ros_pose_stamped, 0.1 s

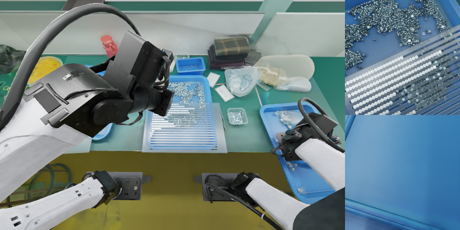R 153 -473 30, 6 -62 -78, -100 -8 0, 56. L 264 32 224, 52 -32 -79, -45 -89 7, 0. Camera 52 2 559, 41 1 -91, 1 -100 0
right_pose: {position: {x: 0.1528, y: -0.4731, z: 0.0304}, orientation: {x: 0.695, y: -0.639, z: 0.245, w: 0.222}}
right_gripper: {position: 0.0560}
left_pose: {position: {x: 0.2640, y: 0.0316, z: 0.2239}, orientation: {x: 0.924, y: -0.206, z: 0.303, w: 0.107}}
left_gripper: {position: 0.0000}

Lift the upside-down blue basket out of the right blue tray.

right_pose: {position: {x: 0.1506, y: -0.4864, z: 0.0265}, orientation: {x: 0.707, y: -0.631, z: 0.234, w: 0.216}}
right_gripper: {position: 0.0562}
left_pose: {position: {x: 0.2610, y: 0.0014, z: 0.2059}, orientation: {x: 0.919, y: -0.226, z: 0.303, w: 0.112}}
